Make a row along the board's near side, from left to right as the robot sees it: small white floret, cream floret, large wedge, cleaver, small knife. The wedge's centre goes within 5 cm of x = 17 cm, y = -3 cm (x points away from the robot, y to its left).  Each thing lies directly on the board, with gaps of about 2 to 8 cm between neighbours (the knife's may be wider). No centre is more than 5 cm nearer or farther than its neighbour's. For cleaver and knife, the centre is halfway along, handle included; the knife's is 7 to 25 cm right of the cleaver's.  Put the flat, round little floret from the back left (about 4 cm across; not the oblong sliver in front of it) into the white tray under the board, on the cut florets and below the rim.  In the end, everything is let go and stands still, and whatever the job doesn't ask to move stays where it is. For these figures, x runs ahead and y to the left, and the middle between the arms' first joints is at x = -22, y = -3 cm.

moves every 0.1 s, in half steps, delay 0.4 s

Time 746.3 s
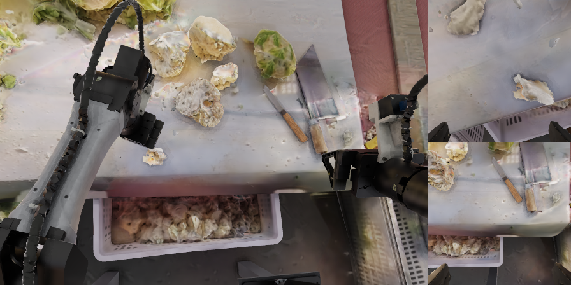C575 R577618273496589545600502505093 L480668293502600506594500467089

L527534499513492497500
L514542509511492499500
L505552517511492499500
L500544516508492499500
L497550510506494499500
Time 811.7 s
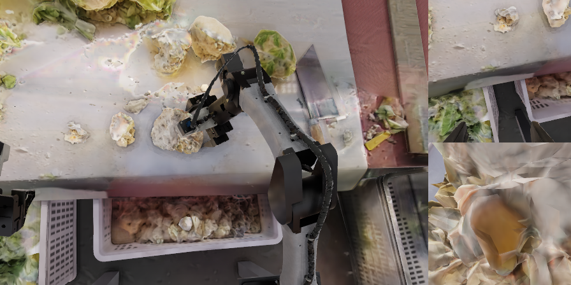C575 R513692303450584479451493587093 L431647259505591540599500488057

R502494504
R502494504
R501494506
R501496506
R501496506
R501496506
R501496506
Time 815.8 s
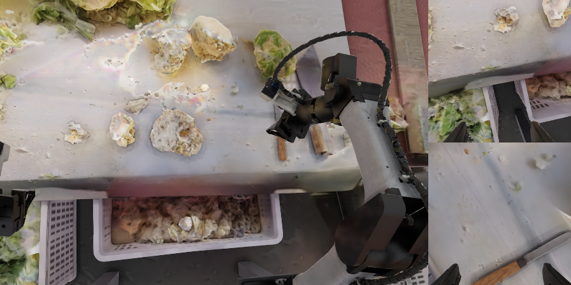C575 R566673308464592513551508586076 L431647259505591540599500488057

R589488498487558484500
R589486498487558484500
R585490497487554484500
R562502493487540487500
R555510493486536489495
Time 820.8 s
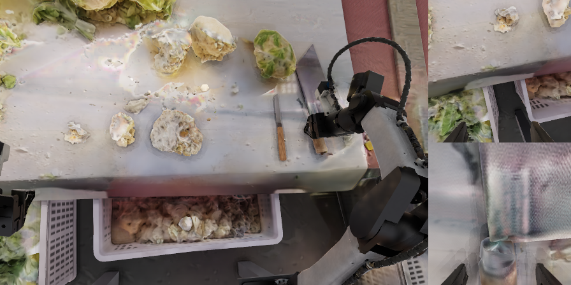C575 R603692307496599512599502514063 L431647259505591540599500488057

R499512504500498500471
R499512504500498500471
R499490504
R499468504
R499468504
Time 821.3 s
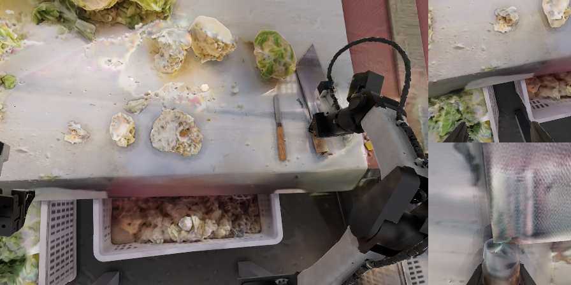C575 R602692307496599512599502514030 L431647259505591540599500488057

R500468503
R500470503
R500468503
R500470503
R500470503
R500472503
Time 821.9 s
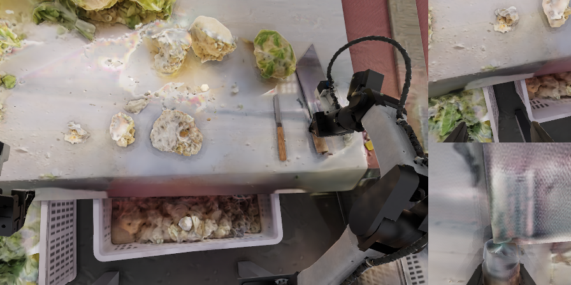C575 R603692307495599511599503515030 L431647259505591540599500488057

R501474506
R501476506
R501478506
R502480507
R502480507
R502482507
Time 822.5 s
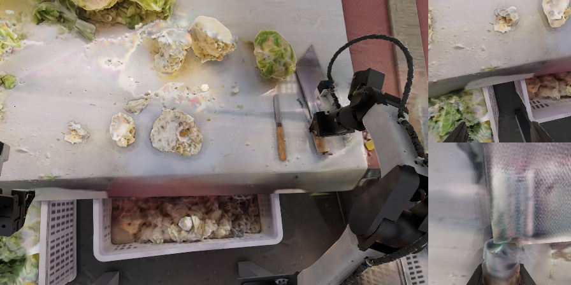C575 R602691307495599509599504515030 L431647259505591540599500488057

R502484510
R502488510
R502494510
R501498508
R502500507
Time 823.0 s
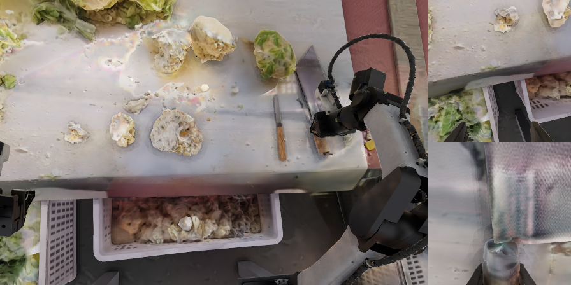C575 R602689306495599509599504515030 L431647259505591540599500488057

R502500507
R501502506
R501502506
hold
hold
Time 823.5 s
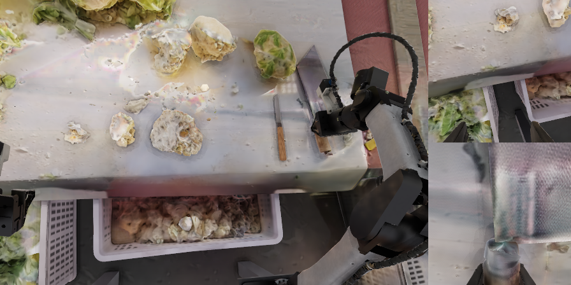C575 R602688307495599511599503515030 L431647259505591540599500488057

hold
hold
R484498472
R470492448
R470492448
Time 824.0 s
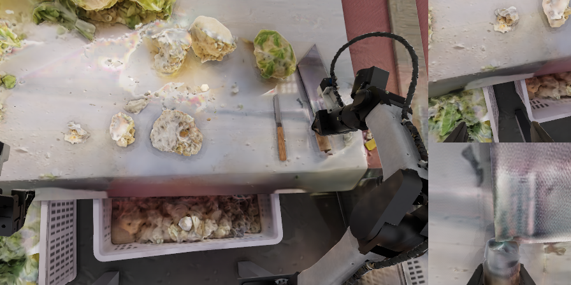C575 R603688308496599512599502515030 L431647259505591540599500488057

R467488442
R467490442
R459494423
R455492415497504500490
R456492421
R459494423
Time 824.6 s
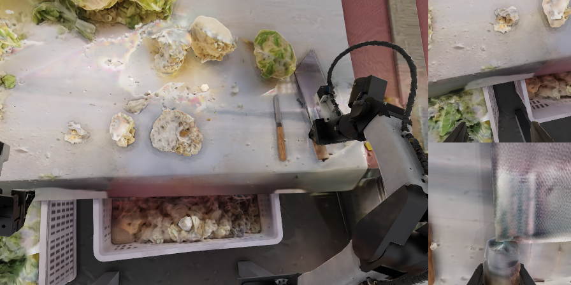C575 R598686300496599513599502516030 L431647259505591540599500488057

R459496423
R460498422
R460498419
R461498417
R461500415494504501490
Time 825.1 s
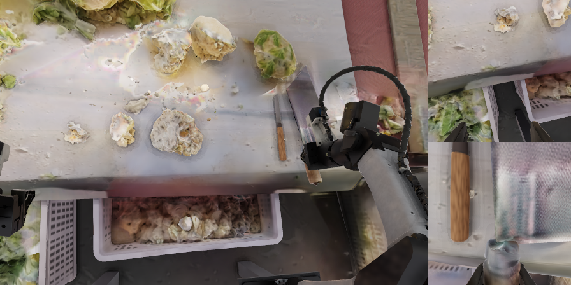C575 R589682284495599513599503516030 L431647259505591540599500488057

R461502412493504499490
R451506411490506500490
R443506415487506500490
R442508422487506500490
R438516455487508500490
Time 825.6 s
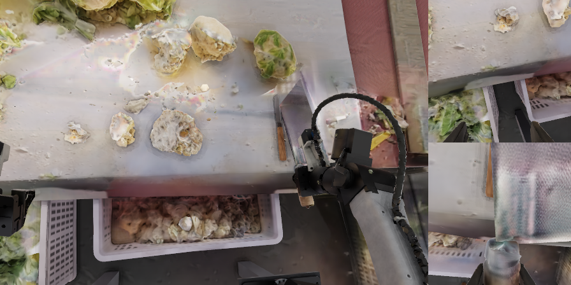C575 R580677269496599516599502516030 L431647259505591540599500488057

R434526486486510499490
R437532508487510497490
R444536532490512497490
R452530556497514495490
R453526578502514494490
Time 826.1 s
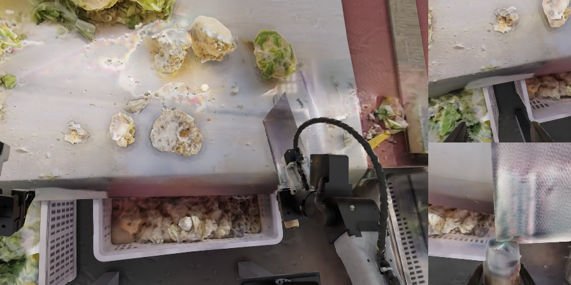C575 R567675258494598516598503518030 L431647259505591540599500488057

R451526583504512495490
R452530582502510494490
R453534578501510493490
R455534572501508493490
R460534563501508493490
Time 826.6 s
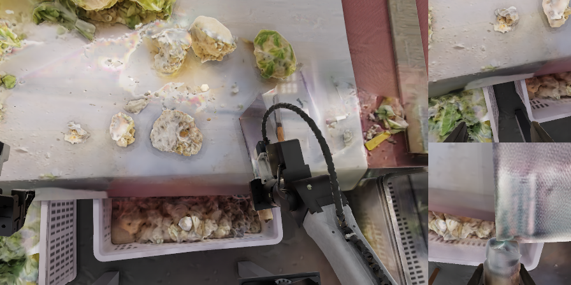C575 R553679264494599511599505516030 L431647259505591540599500488057

R469530554501508493490
R482528542499506492490
R493536528498506490490
R502544517498504490490
R507548511498504490490
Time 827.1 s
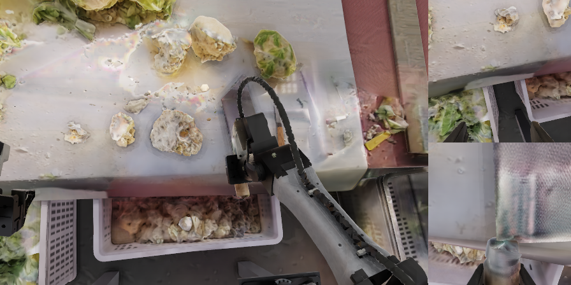C575 R541683278493599512599505514030 L431647259505591540599500488057

R508546509498504490490
R509542508498502490490
R510544503496502489490
R511546499496502489490
R513548497496502489490
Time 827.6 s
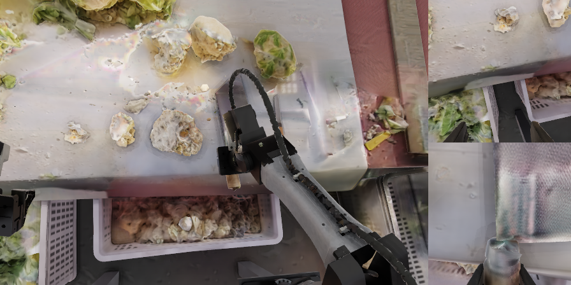C575 R538686282492599513599506512030 L431647259505591540599500488057

R514548496496502489490
R518546491494502488490
R517544488494502488490
R518540487492502488525
R517540485492500488525
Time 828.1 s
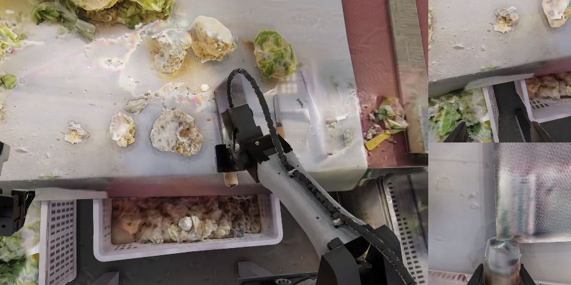C575 R537688284492599514599506512030 L431647259505591540599500488057

R518538484492500488522
R520540478487500487500
R519540474486500489500
R515536471486500491500
R510522478489500494500
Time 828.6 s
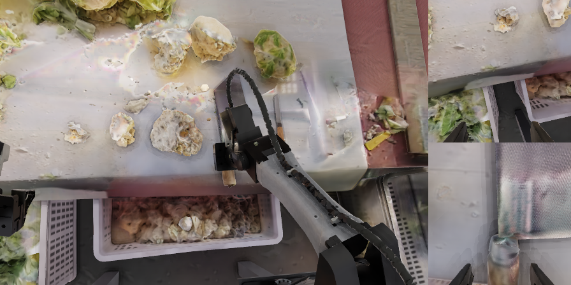C575 R536689286492598517599506512053 L431647259505591540599500488057

R506508487494500498500
R502502494
R501500496
hold
hold
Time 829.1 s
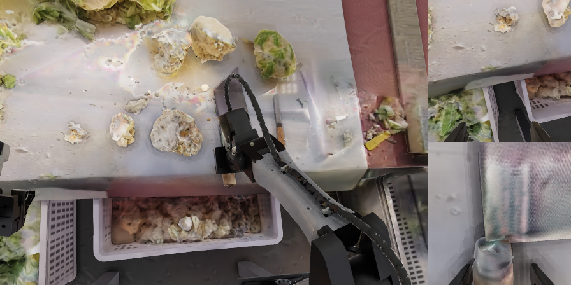C575 R539694284497599513599502511053 L431647259505591540599500488057

R499468494
R500436490
R506390487510502500500
R505348494527504504500
R518328494536506506500
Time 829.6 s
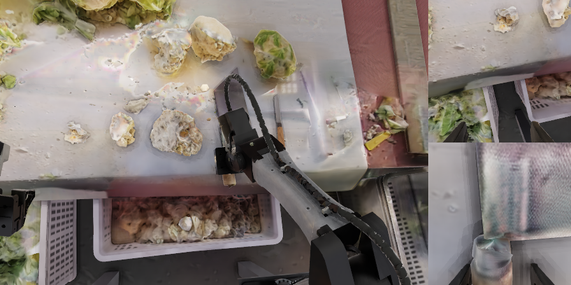C575 R539694283497599512599501511053 L431647259505591540599500488057

R529332493537508505500
R542344490534510502500
R547350487533510501500
R551348487534512502500
R553344489536510503500
